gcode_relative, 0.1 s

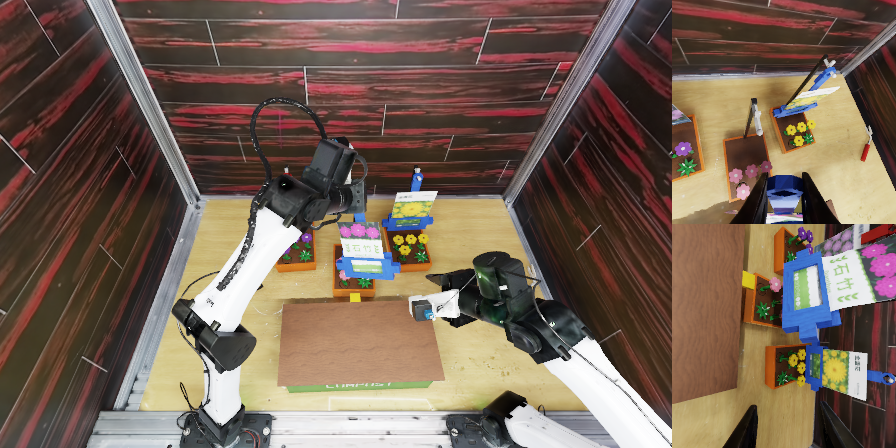R 229 -150 272, 61 46 -65, 69 10 72, 44. L 396 14 382, 66 -40 -63, -26 -91 31, 26. Camera -116 53 914, 63 0 -78, 0 -100 0

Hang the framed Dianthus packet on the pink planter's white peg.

T1 G91 G1 X1.1 Y-6.0 Z1.4 A1.4 B1.2 C-3.3 S45.0
T2 G91 G1 X-0.4 Y-2.4 Z5.0 A0.6 B-3.2 C2.2 S14.9
